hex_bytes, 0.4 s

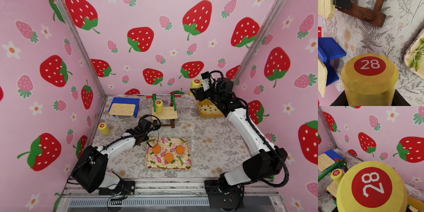R 213 519 566, -51 32 80, 84 -2 54, 56. L -118 796 433, -6 79 61, 35 59 -73, 56. Camera 893, 0 77 64, 100 0 0

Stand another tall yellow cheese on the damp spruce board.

80080080080080080085A97385F67B95D9FD5C98EE
